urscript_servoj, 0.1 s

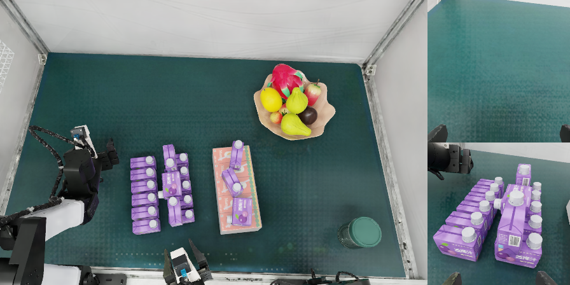R joints 100 96 42 6 69 47, 96 54 109, 87 40 -27, 42 -91 0, 57. L joints -1 91 23 40 -12 -7, 385 328 65, 87 19 -46, 22 -97 2, 92. Camera 40 -20 907, 39 0 -92, 3 -100 2
servoj([1.7463, 1.6816, 0.7316, 0.0987, 1.1978, 0.8166]) # right
rq_move(96) # right
servoj([-0.0098, 1.5875, 0.4092, 0.6924, -0.2019, -0.1259]) # left
rq_move(0) # left

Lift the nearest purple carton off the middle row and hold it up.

servoj([1.7408, 1.6913, 0.7509, 0.0790, 1.2541, 0.8184]) # right
rq_move(97) # right
